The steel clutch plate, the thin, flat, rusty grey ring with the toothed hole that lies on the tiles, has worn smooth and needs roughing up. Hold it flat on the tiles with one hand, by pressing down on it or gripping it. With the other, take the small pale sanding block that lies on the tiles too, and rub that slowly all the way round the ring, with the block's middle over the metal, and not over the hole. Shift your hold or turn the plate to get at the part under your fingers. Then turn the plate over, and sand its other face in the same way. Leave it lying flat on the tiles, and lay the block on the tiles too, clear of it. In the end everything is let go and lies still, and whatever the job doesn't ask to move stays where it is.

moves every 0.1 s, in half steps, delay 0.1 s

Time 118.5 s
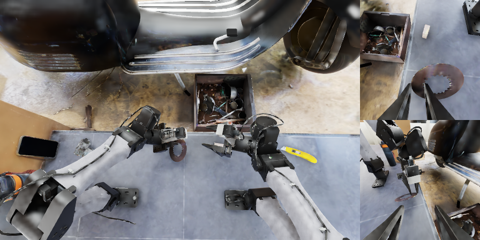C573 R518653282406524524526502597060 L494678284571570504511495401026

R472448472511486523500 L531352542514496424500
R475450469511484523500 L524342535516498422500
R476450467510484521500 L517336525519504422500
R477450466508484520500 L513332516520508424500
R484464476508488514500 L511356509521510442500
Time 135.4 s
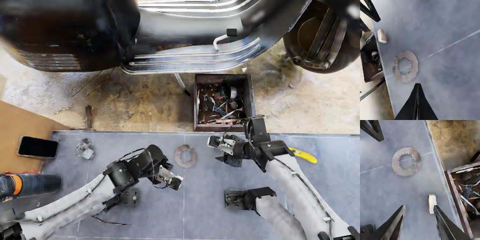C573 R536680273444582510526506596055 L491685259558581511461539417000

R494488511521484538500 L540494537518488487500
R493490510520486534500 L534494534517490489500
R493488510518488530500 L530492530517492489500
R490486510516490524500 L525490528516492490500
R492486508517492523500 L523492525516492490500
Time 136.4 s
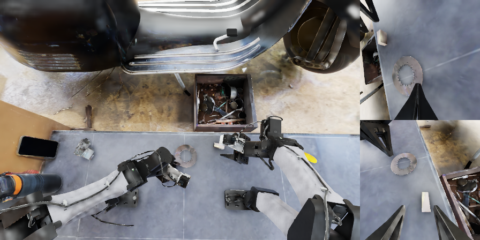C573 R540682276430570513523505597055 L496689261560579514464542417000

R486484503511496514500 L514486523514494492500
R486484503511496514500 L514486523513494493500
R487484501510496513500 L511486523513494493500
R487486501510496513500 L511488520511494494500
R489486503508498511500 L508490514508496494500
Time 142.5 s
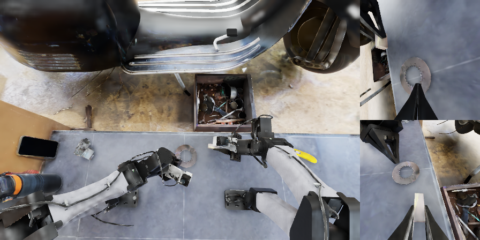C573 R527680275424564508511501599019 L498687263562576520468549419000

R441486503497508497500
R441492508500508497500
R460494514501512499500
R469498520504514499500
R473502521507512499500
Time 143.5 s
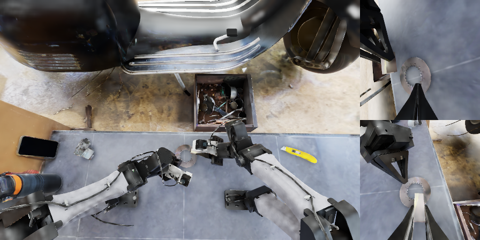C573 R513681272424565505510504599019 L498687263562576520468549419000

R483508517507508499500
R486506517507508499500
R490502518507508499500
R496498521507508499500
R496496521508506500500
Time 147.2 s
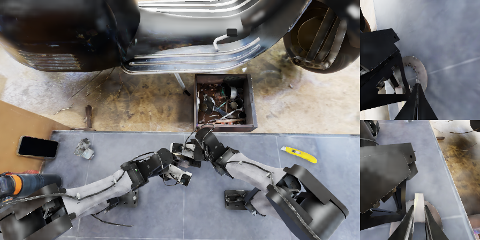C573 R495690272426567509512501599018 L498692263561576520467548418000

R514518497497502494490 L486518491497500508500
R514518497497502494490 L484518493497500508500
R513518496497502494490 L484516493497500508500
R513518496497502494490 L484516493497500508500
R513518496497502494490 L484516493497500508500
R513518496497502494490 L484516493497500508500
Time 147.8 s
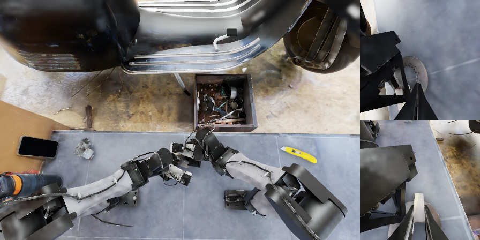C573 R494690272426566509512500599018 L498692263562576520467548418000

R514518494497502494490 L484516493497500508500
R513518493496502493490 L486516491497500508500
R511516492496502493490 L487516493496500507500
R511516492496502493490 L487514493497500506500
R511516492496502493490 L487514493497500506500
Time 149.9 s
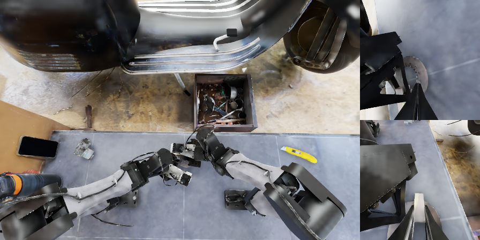C573 R495690272425565509512500599018 L498692263562576520468548419000

R523510520507502490490 L476526490494498514500
R525510523507504487490 L476524490493498513500
R527510524507504487490 L476524490493498513500
R527510524509506486490 L476524490493498513500
R528510526509506486490 L476524490493498513500
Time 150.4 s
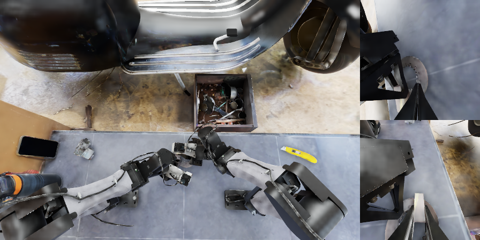C573 R496690273425565509510498600018 L498692263562576520468548419000

R528510526507508484490 L476524490493498513500
R532510527504508484490 L476524490493498513500
R532510527503508483490 L476524490493498513500
R534510526501510484490 L476524490493498513500
R534510523500508483490 L476524490493498513500
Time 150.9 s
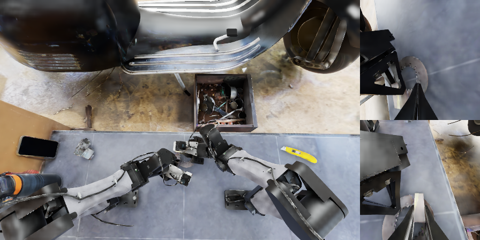C573 R498690275426566508510498600018 L498692263562576520468548419000

R535510521499510484490 L476524490493498513500
R534510520497508486490 L476524490493500513500
R534510517499508487490 L476524490493498513500
R534510514497508489490 L476524490493498513500
R533510510497508489490 L476524490493498513500
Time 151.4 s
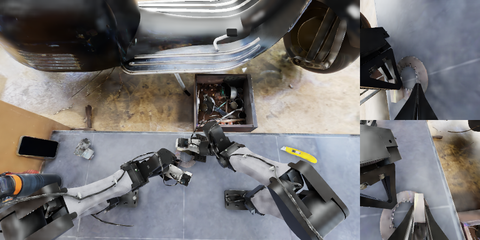C573 R500690277426567508511501599018 L498692263562576520468548419000

R534510509494508489490 L476524490493498513500
R534510506494508489490 L476524490493498513500
R534510503493508490490 L476524490493498513500
R534510500492506489490 L476524490493498513500
R533510499490506490490 L476524490493498513500
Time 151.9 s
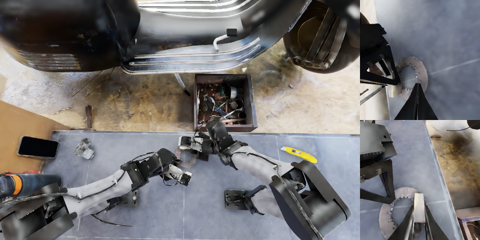C573 R503690278426567507513503599018 L498692263562576520468548419000

R533510496490506490490 L476524490493498513500
R533510493490506490490 L476524490493498513500
R533510490490506490490 L476524490493498513500
R531510489490504493490 L476524490493498513500
R531510486490504493490 L476524490493498513500
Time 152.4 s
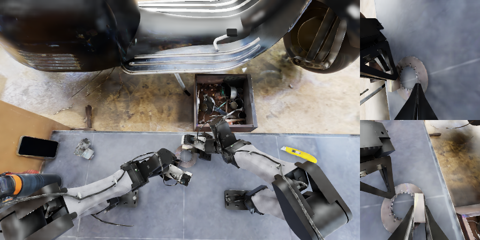C573 R506690278426567506514507599018 L498692263562576520468548419000

R530510482490504493490 L476524490493498513500
R528510480490504493490 L476524490493498513500
R528510477490504493490 L476524490493498513500
R527510476489502494490 L476524490493498513500
R527510473489502494490 L476524490493500513500
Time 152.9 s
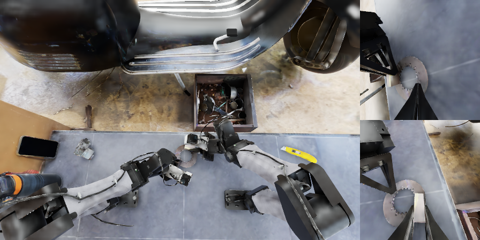C573 R508690277426567505515510598018 L498692263562576520468548419000

R526510472489502494490 L476524490493498513500
R524510468489502494490 L476524490493498513500
R521510468489502494490 L476524490493498513500
R521510468489502494490 L476526490493498513500
R520510466487502496490 L476524490493498513500
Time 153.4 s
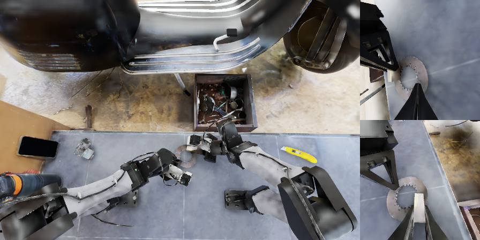C573 R510690276425566505516511598018 L498692263562576520468548419000

R520510463487500496490 L476524490493498513500
R518510462487500496490 L476524490493498513500
R517510460487500496490 L476524490493498513500
R516510459487502496490 L476524490493498513500
R516510459487502496490 L476524490493498513500
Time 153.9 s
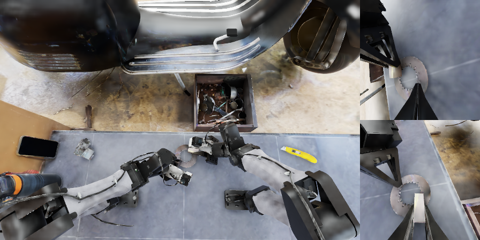C573 R512690273425566505517512598018 L498692263562576520468548419000

R513510459487502496490 L476524490493498513500
R510510462489502494490 L476524490493498513500
R509510463490504496490 L476524490493498513500
R507508462490504496490 L476526490493498513500
R504508462492502497490 L476524490493498513500
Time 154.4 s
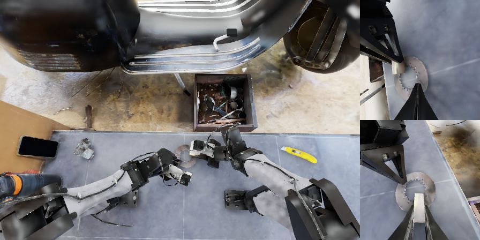C573 R513690270425565505517512598018 L498692263562576520468548419000

R501508465492502497490 L476524490493498513500
R500508466492502497490 L476524490493498513500
R499508465492502497490 L476526490493498513500
R497508466494502497490 L476524490493498513500
R497508466494502497490 L476524490493498513500
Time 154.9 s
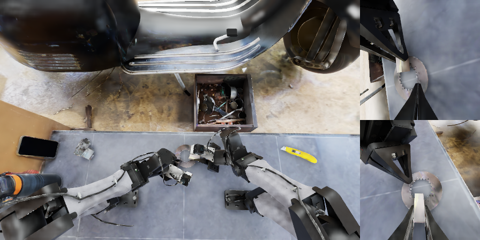C573 R512690266424565505517512598018 L498692263562576520468548419000

R497508469496504496490 L476524490493498513500
R496508470496504496490 L476524490493498513500
R494508472496504496490 L476524490493498513500
R496508473496504496490 L476524490494500514500
R497508477496504496490 L476524490493498513500
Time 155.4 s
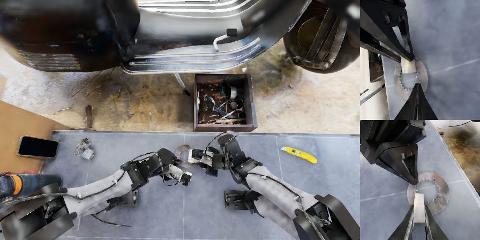C573 R510690263424565507518510598018 L498692263562576520468548419000

R500508480494502497490 L476526490493498513500
R504508482492502497490 L476524490493498513500
R504508482492502497490 L476524490493498513500
R504508482492500497490 L476524490493498513500
R503508480493500499490 L476524490494498514500
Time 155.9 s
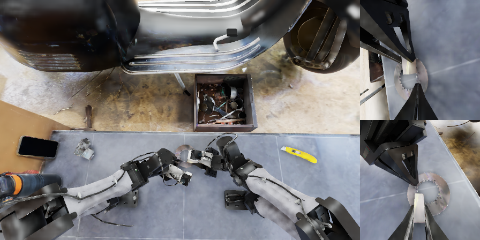C573 R510690263425565509519509598018 L498692263562576520468548419000

R503508480493500499490 L476526490494498514500
R503508480493500499490 L476524490493498513500
R503508480493500499490 L476524490493498513500
R503506480493500499490 L476524490493498513500
R503506480492500497490 L476526490493498513500
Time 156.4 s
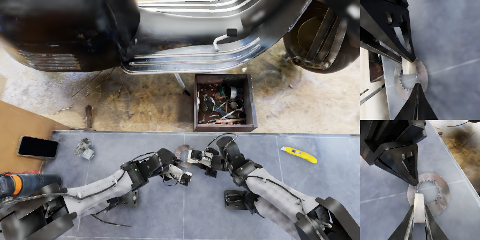C573 R510690263425565509520509598018 L498692263562576520468548419000

R503506480492500497490 L476524490493498513500
R503506480492500497490 L476524490493498513500
R511490494507498499490 L489510497497500506500
R520472506520498500490 L501496504501500499500
R540456509520498500490 L511486509504500493500
R549438516518498501490 L520476514507500490500
R530440518517494506490 L518458513507500490500
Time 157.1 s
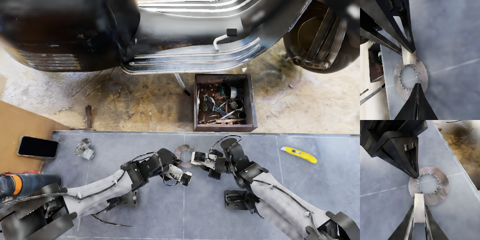C573 R518690262429570512524507597018 L498692263562576520468548419000

R499442516517488511490 L517438511506500492500
R476442518518484516490 L493432524500502494500
R467438527523486520490 L470428538496504496500
R466436531524488521490 L467428547496506493500
R482426524520494517490 L463428545493514493500
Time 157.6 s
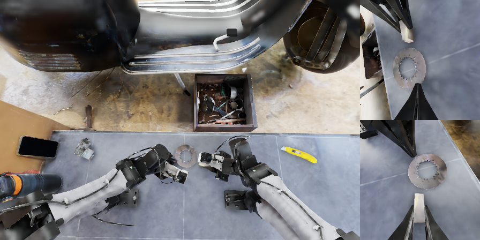C573 R522689261432573509523509597018 L488689267555582516468539414000

R499420513514500511490 L463430540489522494500
R506434503510500507490 L477432534492522492500
R525450480496508496490 L480438531487526496500
R540458466487512487490 L473448530479528501500
R547454465487522482490 L476450535472526506500
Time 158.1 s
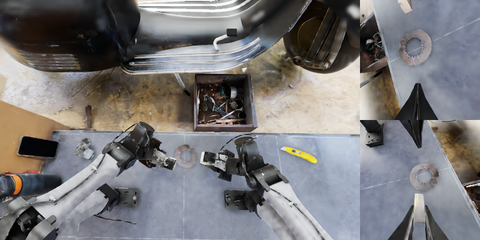C573 R524680260432572513525507597018 L480685273550586502461525411000

R551458466489530475490 L484452535470526507500
R544476468486538472490 L501460521467528507500
R535486473487546470490 L508466514466526508500
R521492487494552475490 L518470513465522510500
R513492504501562479490 L525472511465518513500
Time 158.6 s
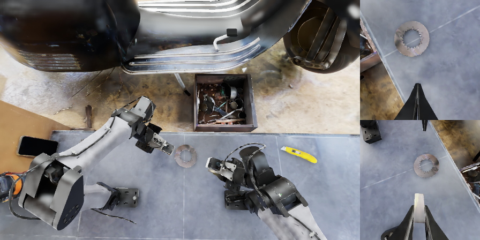C573 R530675251447583516538506592018 L478684279537589474449497414000

R503488523513568487490 L545478506463518514500
R494480537520574494490 L561482499462518515500
R482474547527574507490 L578488487465516515500
R470470555530572516490 L582490483469512514500
R459468558531566523490 L579488480473506513500
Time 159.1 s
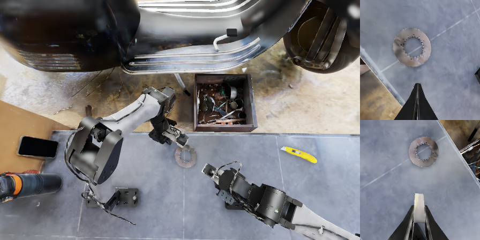C573 R530678248467589531561494579018 L491687279519584449441468426000

R436474558534564531490 L583486482475502511500
R415480556538562538490 L586486482475498508500
R401488554538556544490 L574484483479496504500
R402492552537552548490 L557480483482496501500
R411488549531544551490 L540474489486494500500
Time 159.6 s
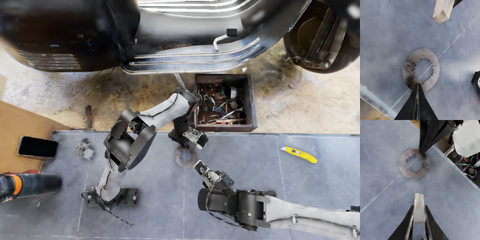C573 R519682252474582551577485562018 L503691277510579440441456432000

R428478541527534547490 L531472494490494496500
R436474535523528545490 L523472497493494496500
R443478528521522538490 L517472497494496494500
R452486525518518533490 L518474499496496493500
R458486523516516530490 L520476500496496493500
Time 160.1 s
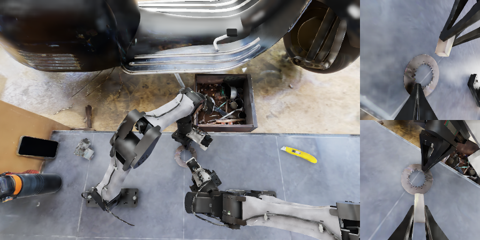C573 R511684256471575560584491553018 L504690276509578438443454432000

R462484521514516528490 L520476500496496493500
R463482520516514527490 L516478501496496493500
R466484520514514525490 L510486499496498496500
R466482520514514525490 L504494499
R469482517513512524490
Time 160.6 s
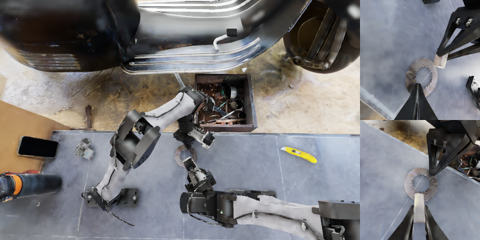C573 R508685257469572562586493550018 L507687276513577437443454432000

R475480517513512521490
R477478514513510521490
R482476516511510520490
R483476514511510520490
R486478514510510518490
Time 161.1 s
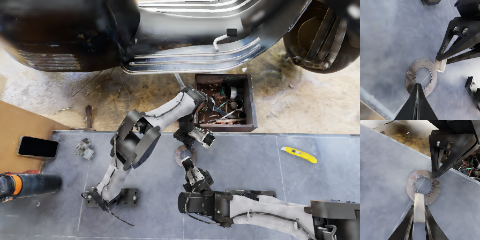C573 R506685257468571563586494550018 L507687276513576437443453432000

R486478514511510517490
R489482511510508516490
R492488508507506510490
R497494506504504507490
R499496501
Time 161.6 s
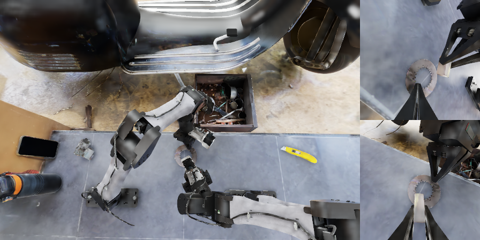C573 R504683259466565568589498546018 L507687276513576437443454432000

hold
hold
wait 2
R497500508 L500508497499500501500
R493500518 L504516493494498503500
R486500528 L504520493493498504500
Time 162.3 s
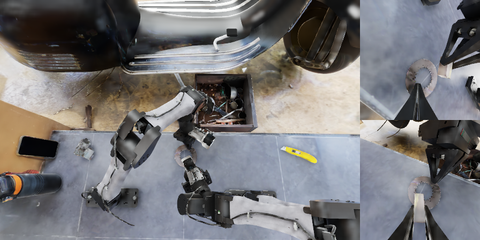C573 R504682260466564569590499545018 L507689276512576436443452433000

R480502534497496497490 L504520493494498503500
R474504534494494497490 L504512496494498503500
R467500532494490500490 L504506496
R460496531494490503490 L506506497
R453492532496488504490 L503506497
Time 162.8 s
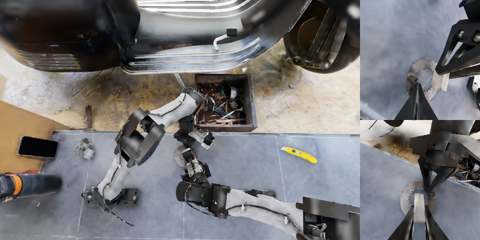C573 R505685267471566569591496542018 L506691276511575434444450434000

R450492532494488506490 L503508500499500501500
R450492532496488507490 L503508500
R452496528496490507490 L501508501
R453498527497490508490 L500512503503500500500
R456498521497490508490 L500518506
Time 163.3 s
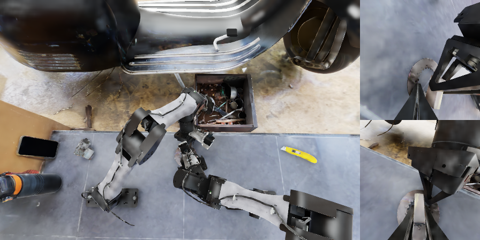C573 R501687273471568568590496543018 L507692276510574434444449434000

R460498520497490508490 L499522507506502500500
R462498513497490508490 L499526510507502501500
R463500511499490507490 L499530510507504501500
R467502507500492508490 L499530510507504501500
R470504507500492508490 L499530510507502501500
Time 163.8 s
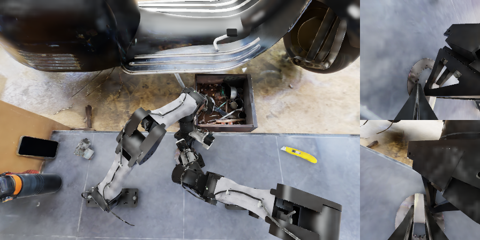C573 R500690274470568567590496544018 L507692276510574434444449434000

R475504503499492507490 L499530510507502501500
R480508500497492506490 L499530510507504501500
R489512497496492501490 L499530510507504501500
R494518494493492499490 L499530510507502501500
R499520490493492496490 L499530510507502501500
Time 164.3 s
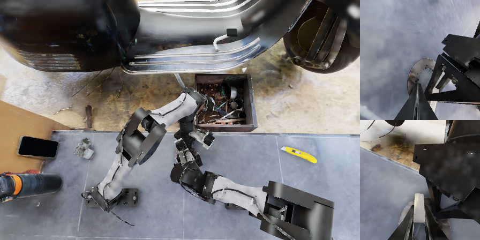C573 R498690275468566568590499544018 L507692276510574434444449434000

R500520492493492496490 L499530510507502501500
R500520492493492496490 L499530510507502501500
R501520490492492494490 L499528510507502501500
R501520490492492494490 L499530510507502501500
R501520490492492494490 L499528510507502501500
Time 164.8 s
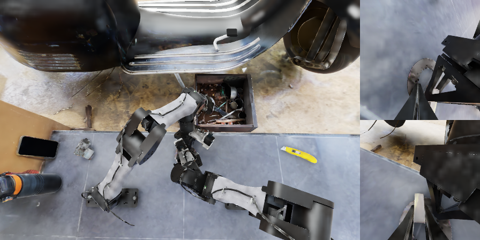C573 R497690275467565568590499544018 L507692276510574434444449434000

R501520490492492494490 L499530510507502501500
R503518492493494493490 L499528510507502501500
R504518490493494493490 L499530510507502501500
R506518492493494493490 L499528510507502501500
R506518492494496494490 L499528510507502501500
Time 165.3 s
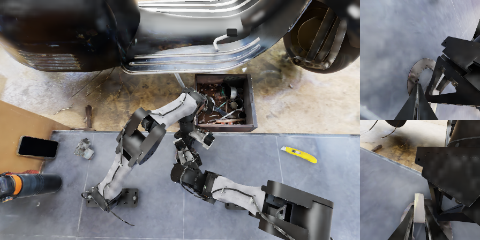C573 R497690275466565568589499545018 L507692276510574434444449434000

R506518492494496494490 L499528510507502501500
R507518490493496493490 L499528510507502501500
R509516489493496493490 L499528510507502501500
R509518489493496493490 L499528510507502501500
R504514484492496494490 L497530511507504501500
R500510480489496497490 L496530513508504503500
R496510476487496499490 L496532513508504503500
R492510472486498500490 L494532514508504503500
R492510469483498500490 L494532514508504503500
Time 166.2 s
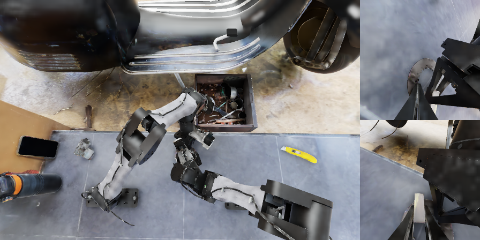C573 R496690276466565568589500545018 L507692276510574434444449434000

R490510465483496500490 L494532514508504503500
R492510463482494499490 L494532514508504503500
R492510463482494499490 L494532514508504503500
R493510462482494496490 L494532514508504503500
R494508460482494496490 L494530514508504503500
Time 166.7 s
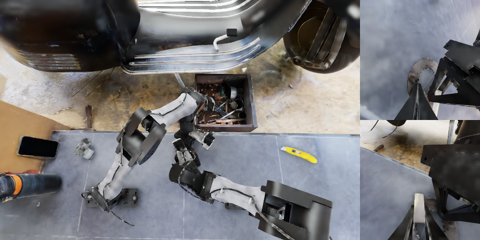C573 R495690274465568565589503544018 L507692276510574434444449435000

R497508458483494491490 L496530513508504503500
R500508458484492490490 L496530513508504503500
R503508460486492489490 L496530513508504503500
R507508462487494487490 L496530513508504503500
R511508463487496487490 L496530513508504503500
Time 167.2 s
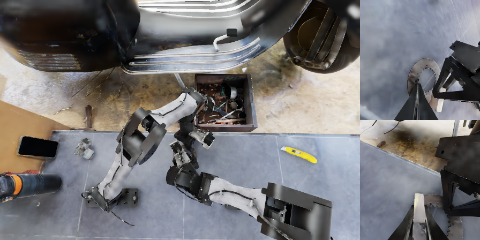C573 R493690271465570562588503547018 L507692276510574434444449435000

R511508463489496486490 L496530513508504503500
R516510465492498486490 L496530513508504503500
R520508466494498486490 L496530513508504503500
R521508468494498486490 L496530513508504503500
R524508470496500487490 L496530513508504503500
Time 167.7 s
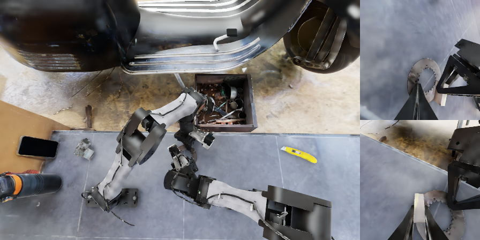C573 R493690267466572561587500549018 L507692276510574434444449435000

R527508473497500486490 L496530513508504503500
R530508473499500484490 L496530513508504503500
R534508475499502484490 L496530513508504503500
R537508477499502484490 L496530513508504503500
R538508479500502483490 L494530514508504503500
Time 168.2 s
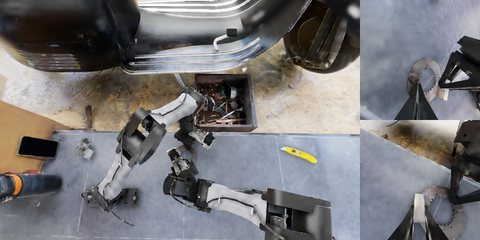C573 R493690265466572561587498550018 L507692276510574434444449435000

R540508480500502483490 L496530513508504503500
R542508480501502482490 L496530513508504503500
R544508482501502482490 L496530513508504503500
R548508483501502482490 L496530513508504503500
R550508485503502483490 L496530513508504503500
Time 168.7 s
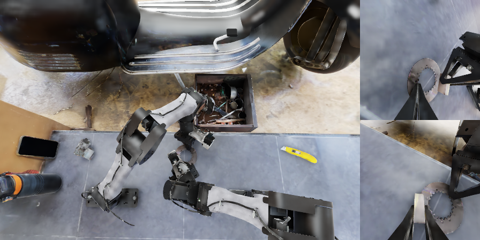C573 R494690262467572561586495551018 L507692276510574434444449435000

R551508486503502483490 L496530513508504503500
R552508487503504483490 L496530513508504503500
R552508490504504482490 L496530513508504503500
R554508492504504482490 L496530513508504503500
R555508493506504483490 L496530513508504503500
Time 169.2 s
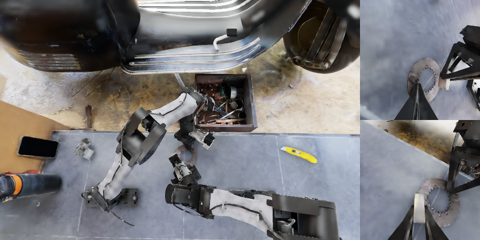C573 R496690260468572562585493553018 L507692276510574434444449435000

R557508494506504483490 L494532514508504503500
R558508499506504483490 L496530513508504503500
R558508502507506482490 L496530513508504503500
R561508504507506482490 L494530514508504503500
R559508506507506482490 L494532514508504503500
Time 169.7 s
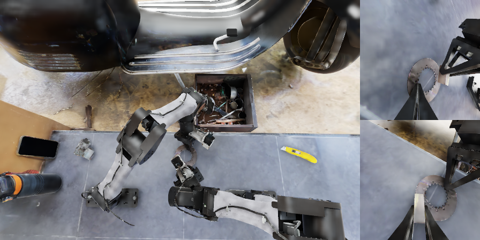C573 R499690259468572562584492553018 L507692276510574434444449435000

R561508507507504482490 L494532514508504503500
R558508507506504483490 L496530513510504501500
R557508506507502484490 L494530514508504503500
R555506507507502484490 L494532514508504503500
R554506511507502484490 L496530513508504503500
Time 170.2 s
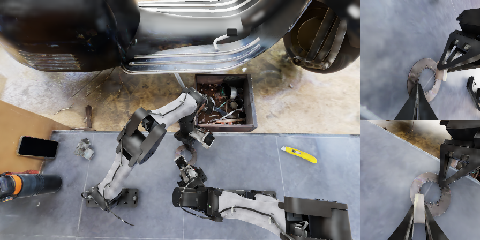C573 R502690259467571563584491553018 L507692276510574433444449435000

R552506513507502484490 L494532514510504501500
R551506514506502486490 L494530514510504501500
R549506516506502486490 L494530514508504503500
R547506516504502487490 L496530513510504501500
R544506516504502487490 L496530513510504501500
